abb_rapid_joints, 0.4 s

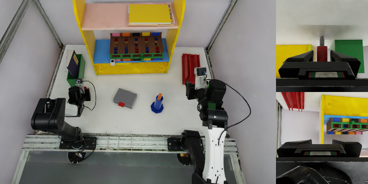R joints -4 36 56 -46 -13 -6, 232 -286 309, 89 15 -42, -17 99 0, 47. L joints 2 87 13 42 1 0, 334 314 42, 86 3 -52, -3 100 0, 39. Camera -198 -24 969, 49 -1 -87, 1 -100 1
T_ROB_R: MoveAbsJ [-4.1,36.2,55.8,-45.6,-12.8,-6.5], vmax, fine, tool0;
T_ROB_R: g_MoveTo 47.4;
T_ROB_L: MoveAbsJ [2.5,86.9,12.7,42.2,0.6,0.1], vmax, fine, tool0;
T_ROB_L: g_MoveTo 38.5;

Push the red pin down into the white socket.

T_ROB_R: g_MoveTo 48.1;
T_ROB_L: MoveAbsJ [2.2,86.9,12.7,42.1,0.4,0.0], vmax, fine, tool0;
T_ROB_L: g_MoveTo 16.6;
